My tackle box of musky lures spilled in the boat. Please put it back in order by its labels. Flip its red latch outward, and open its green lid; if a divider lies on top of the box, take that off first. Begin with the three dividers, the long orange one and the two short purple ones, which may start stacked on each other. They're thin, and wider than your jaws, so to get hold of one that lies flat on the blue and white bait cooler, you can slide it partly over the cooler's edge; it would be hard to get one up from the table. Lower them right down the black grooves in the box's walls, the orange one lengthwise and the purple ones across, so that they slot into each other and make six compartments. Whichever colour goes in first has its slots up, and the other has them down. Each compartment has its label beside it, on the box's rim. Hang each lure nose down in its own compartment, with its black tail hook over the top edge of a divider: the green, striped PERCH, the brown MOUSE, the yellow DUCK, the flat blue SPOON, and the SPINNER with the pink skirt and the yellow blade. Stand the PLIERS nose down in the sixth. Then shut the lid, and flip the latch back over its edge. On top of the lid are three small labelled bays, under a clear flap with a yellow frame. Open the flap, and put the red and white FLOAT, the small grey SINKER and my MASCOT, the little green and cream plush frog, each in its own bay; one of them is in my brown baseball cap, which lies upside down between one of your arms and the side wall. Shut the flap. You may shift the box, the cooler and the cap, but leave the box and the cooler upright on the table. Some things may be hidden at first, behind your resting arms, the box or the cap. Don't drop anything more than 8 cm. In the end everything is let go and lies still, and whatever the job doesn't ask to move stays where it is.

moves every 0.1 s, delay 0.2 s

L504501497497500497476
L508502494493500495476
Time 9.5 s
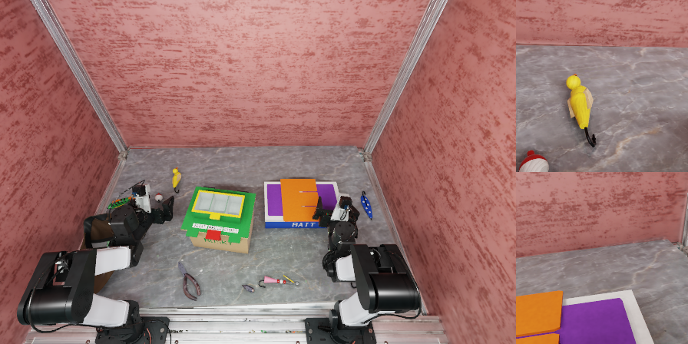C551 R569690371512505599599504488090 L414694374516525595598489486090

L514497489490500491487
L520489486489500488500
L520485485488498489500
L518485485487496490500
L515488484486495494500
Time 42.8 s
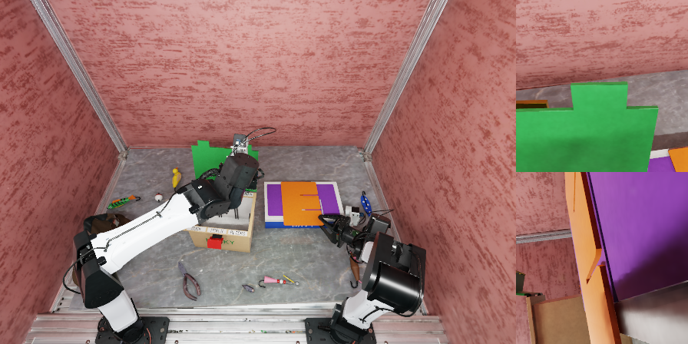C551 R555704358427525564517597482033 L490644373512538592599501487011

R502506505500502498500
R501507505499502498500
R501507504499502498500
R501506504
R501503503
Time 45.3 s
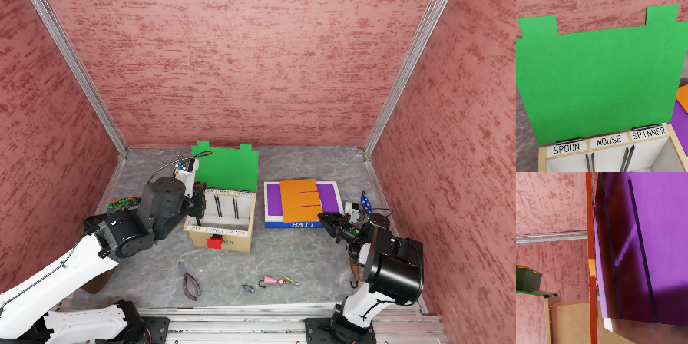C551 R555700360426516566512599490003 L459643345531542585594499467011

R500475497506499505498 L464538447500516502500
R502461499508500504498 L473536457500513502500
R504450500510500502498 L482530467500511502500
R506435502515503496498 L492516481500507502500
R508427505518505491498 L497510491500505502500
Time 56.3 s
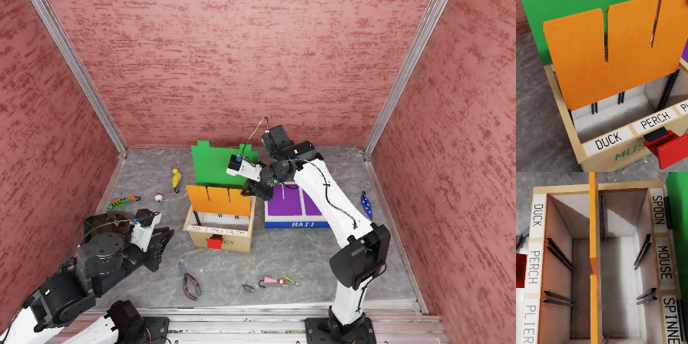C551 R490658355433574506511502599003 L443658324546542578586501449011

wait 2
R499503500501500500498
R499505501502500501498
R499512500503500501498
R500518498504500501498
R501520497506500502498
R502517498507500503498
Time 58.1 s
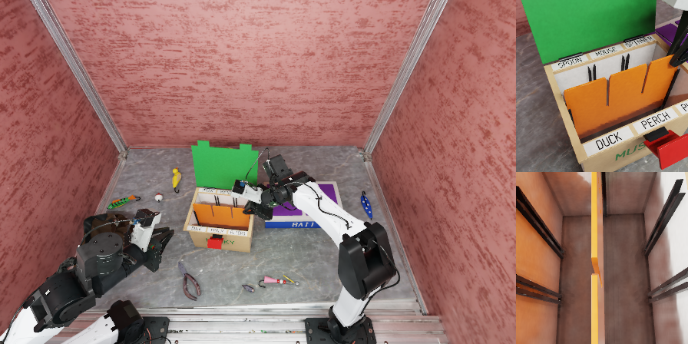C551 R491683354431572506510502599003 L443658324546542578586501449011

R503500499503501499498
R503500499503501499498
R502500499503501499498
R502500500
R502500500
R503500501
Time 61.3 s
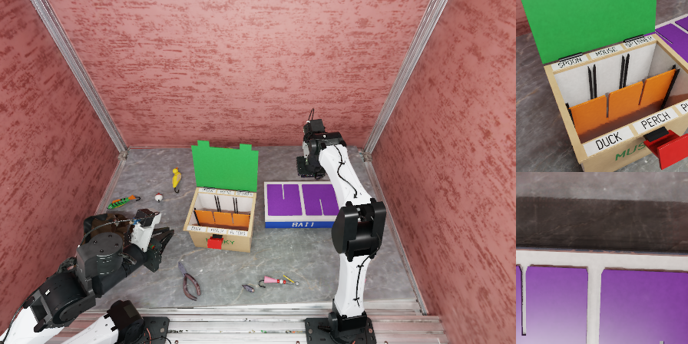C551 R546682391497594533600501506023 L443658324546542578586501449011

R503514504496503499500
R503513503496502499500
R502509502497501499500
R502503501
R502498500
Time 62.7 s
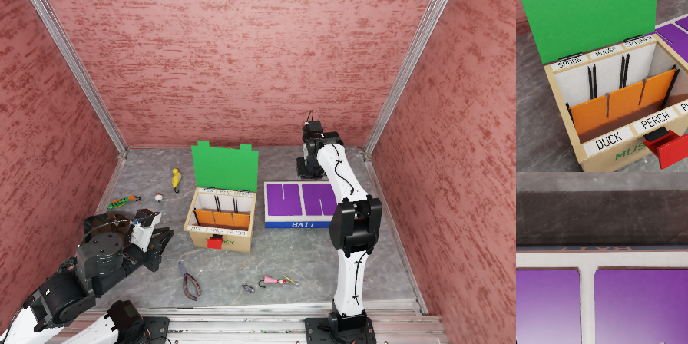C551 R547686392499596529600500503023 L443658324546542578586501449011

R484508510503500500507
R477514514503501501500
R471519517503500501500
R467525518
R468524519503501501500
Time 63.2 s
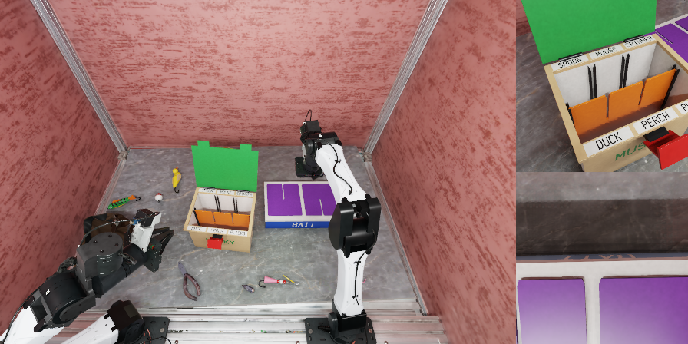C551 R544687394499595532600500502035 L443658324546542578586501449011

R469521520504501501500
R470517520505502501500
R469517521505501502500
R474519517503501501500
R479522514
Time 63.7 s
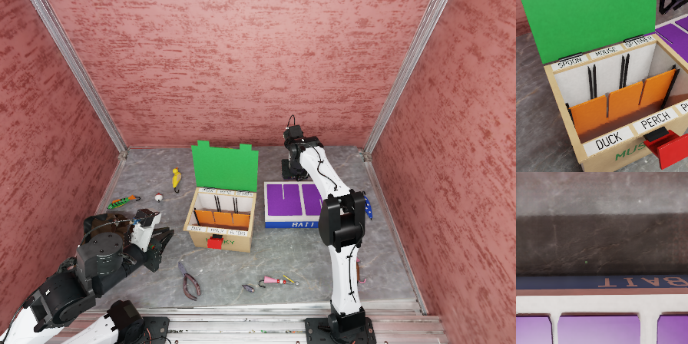C551 R533695400499594533600500502035 L443658324546542578586501449011

R486523509499501500500
R491523507498501499500
R493520505
R494518503498500499500
R494515502
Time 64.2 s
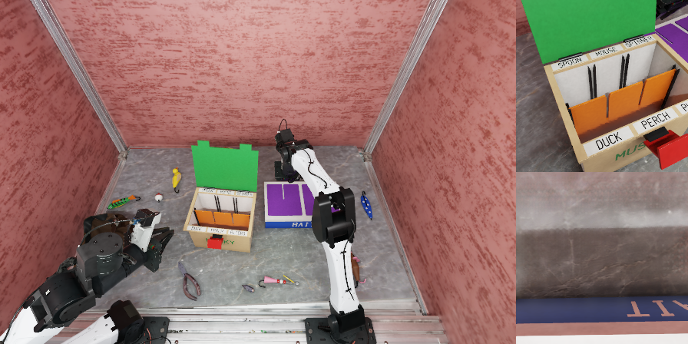C551 R530703402499595531600500501035 L443658324546542578586501449011

R494515502
R494513502
R494511501
R494511500
R494512500
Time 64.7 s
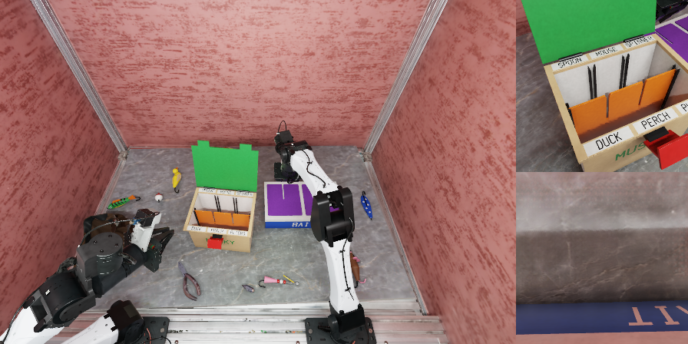C551 R530704403500595531600500501035 L443658324546542578586501449011

R495511499
R496510498
R499506498
R500504498
R500504498
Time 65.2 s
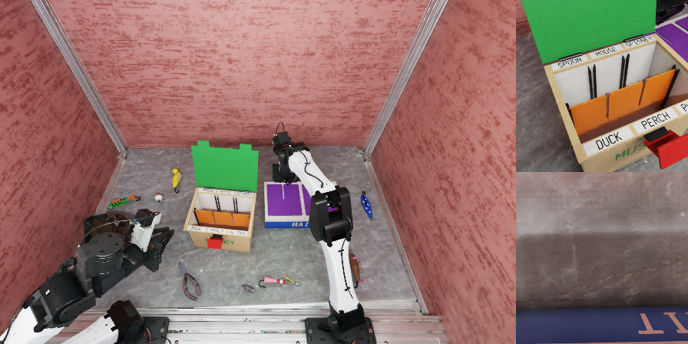C551 R528705403500595532600500501035 L443658324546542578586501449011

R500504498
R500504498
R500504498
R500504498
R500504498
R500504498
R500504498
R500504498
R500505498498500500500
R500506498
R500508498
R500509498497500500500
R500509498497500500500
R500509498497500500500
R500509498497500500500
R500509498497500500500
R500509498497500500500
R500509498497500500500
R500508498497500500500
R500509498497500500500
R500509498497500500500
R500509498497500500500
R500509498497500500500
R500509498497500500500
R500509498497500500500
R500506497497500500500
R501504496496500499500
R500500497497500500500
R500496497
R500495495
R500494494
R500496494
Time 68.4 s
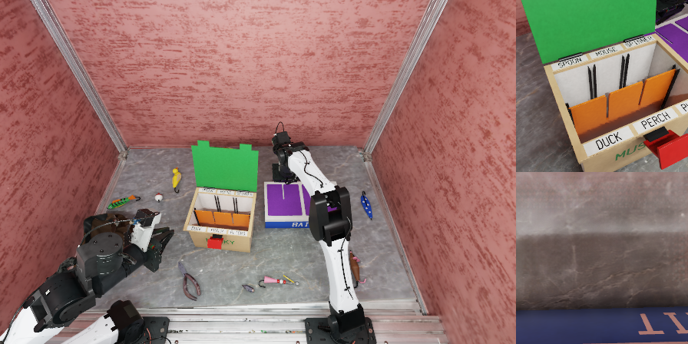C551 R528705403500595531600499501035 L443658324546542578586501449011

R500497494
R500500494
R500503493
R500503490
R500503488
R500502483
R500502478497500500500
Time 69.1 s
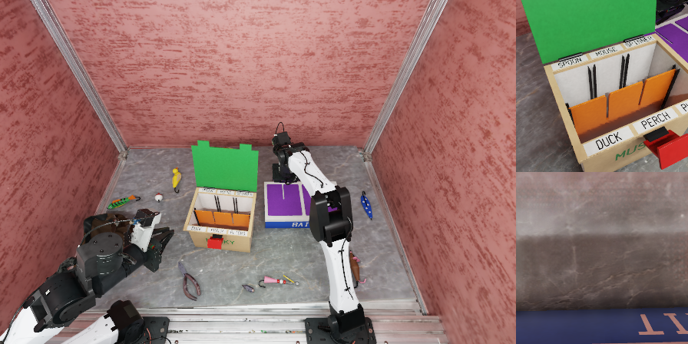C551 R528705403500594533600500501035 L443658324546542578586501449011

R500502473496500500500
R501502468494500499500
R501503467493500499500
R501502467493500500500
R501502466492500500500
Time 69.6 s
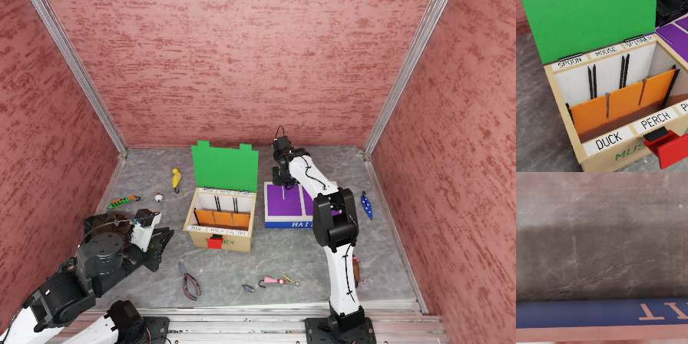C551 R528705399500593536600499501035 L443658324546542578586501449011

R501503465492500500500
R501502467492500500500
R501503468492499500500
R501501473492499500500
R501500478492499500500
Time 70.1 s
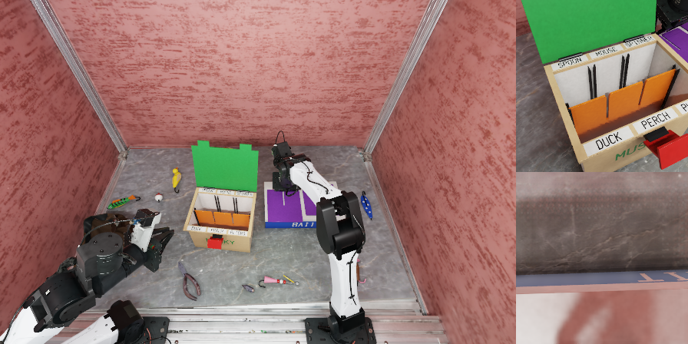C551 R528705393501593537600499501035 L443658324546542578586501449011

R501490481494499501500
R501480483497499501500
R501474484498499502500
R500468486501499503500
R500468490502499503500
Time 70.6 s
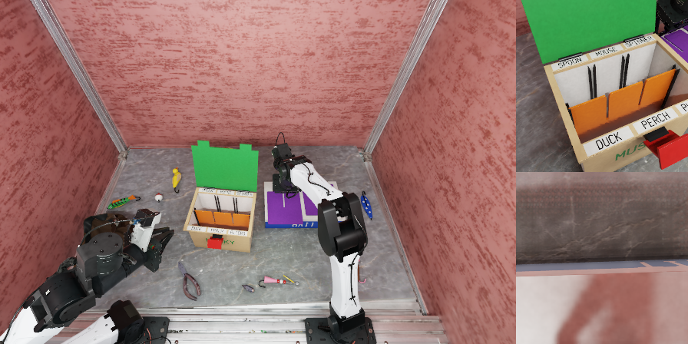C551 R528705391500594535600499501035 L443658324546542578586501449011

R499469494503500503500
R498471497504500502500
R498472499505500502500
R498472501505499503500
R498472501506499503500
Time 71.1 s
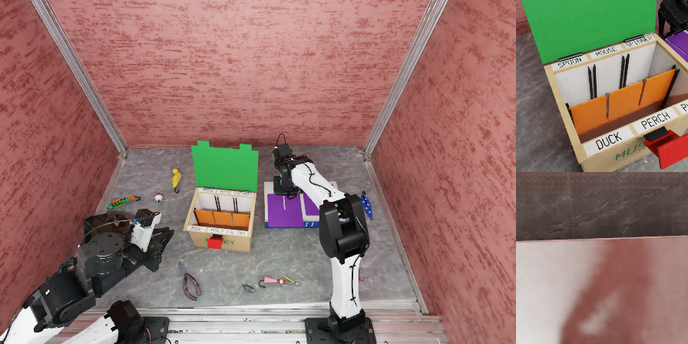C551 R529705388500595531600499501035 L443658324546542578586501449011

R498474502505499502500
R499480502504500502500
R499489503
R499498502
hold
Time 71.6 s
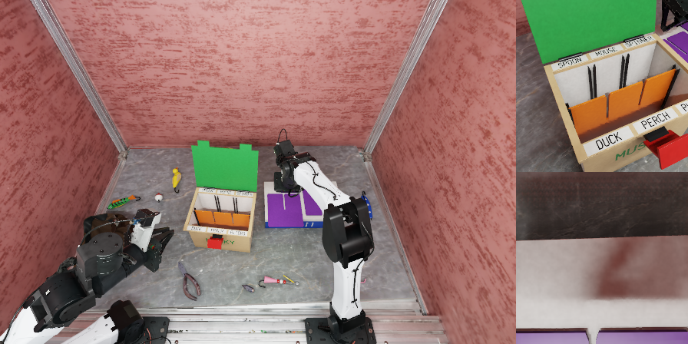C551 R528697388498593536600502501035 L443658324546542578586501449011

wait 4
R500502501
R500502501
R500502501
R500502500
R501503500
R501503500
R508503503 L504501500504502503529
R516503507 L509501500508504507529
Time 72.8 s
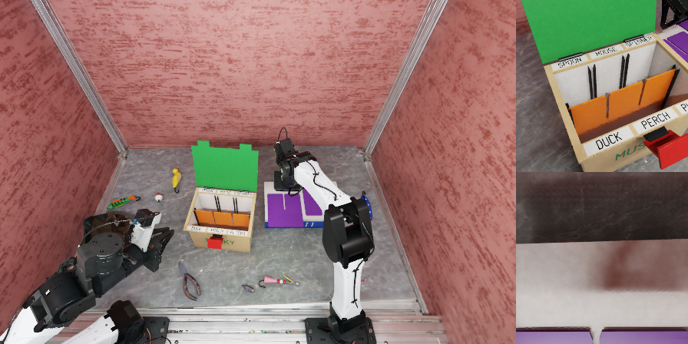C551 R528697388498593536600502501035 L443658324546542578586501449011

R529503512500499499500 L529502506515510515515
R543503518 L546501512522515521500
R551504521 L558501519526516524500
R551504522500497498500 L563501523529516525500
R548505521500496498500 L562497521531515522500
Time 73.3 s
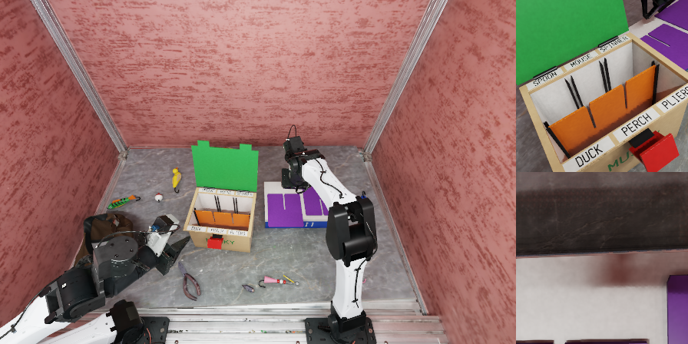C551 R539697392498593536600502498035 L456662324552541575573523436039

R545505519500495498500 L563494519532515520500
R541507516499495498500 L562495516532514518500
R538509514498495498500 L561498514532514517500
R524516508496496499500 L558501512531512516500
R512522503494496499500 L556505510531512515500
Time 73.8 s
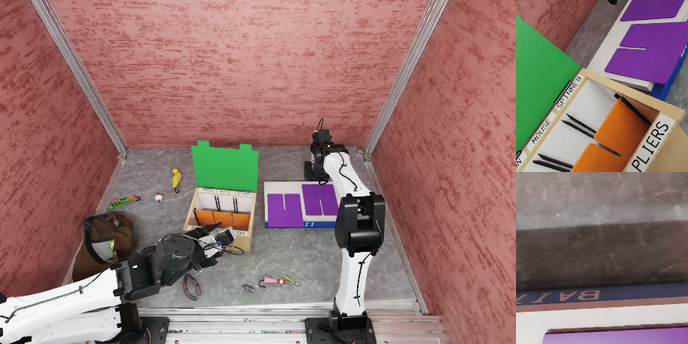C551 R559697401501593538600500498035 L482669331557536574543563436039

R502522498494496500500 L553509508530510515500
R499520497495497500500 L551511508530509514500
R499516497496497500500 L547514508529507513500
R499516497496497500500 L545516510528506511500
R499517497495498500500 L541516513527504509500
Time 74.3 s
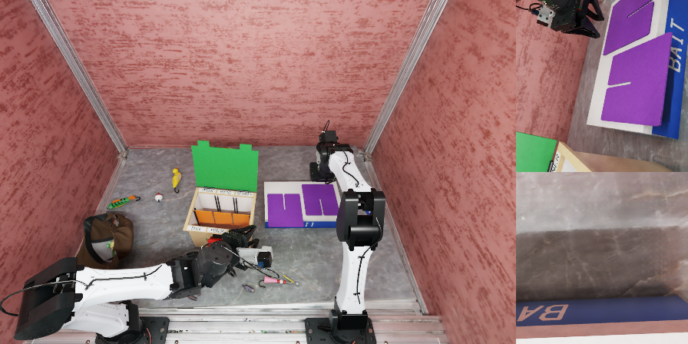C551 R562702402501594534600499500035 L503681333561529574513588455039

R499518497495498500500 L539516516527503507500
R499513498496498500500 L534519524525500505500
R499508498 L529523530524497504500
R499505498 L519521532519495502500
R499506498 L510518533515493501500
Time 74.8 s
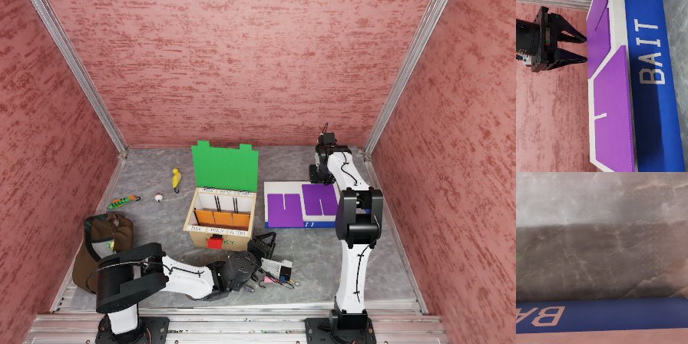C551 R562705402501595531600499500035 L517699339561521577492597479039

R500506498 L502502525510494498500
R500506498 L501493515507496496500
R499505498 L500489507505498496500
R499505498 L501492505503498497500
R499505498 L500496505502498498500
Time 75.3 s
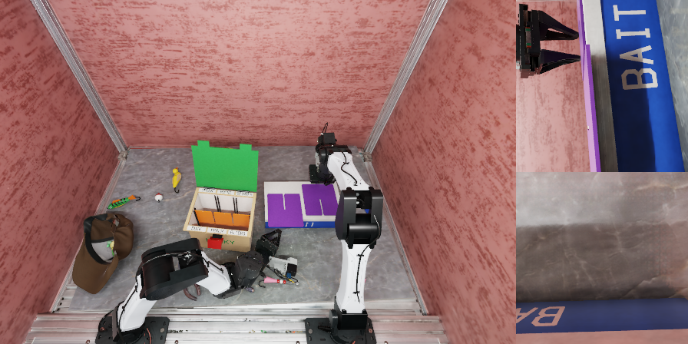C551 R562706402500595531600499501035 L519705346557514581491599490039

R499505498 L500498505
R499505498 L500500504
R499505498 L499502503
R500505498 L499502502
R500505498
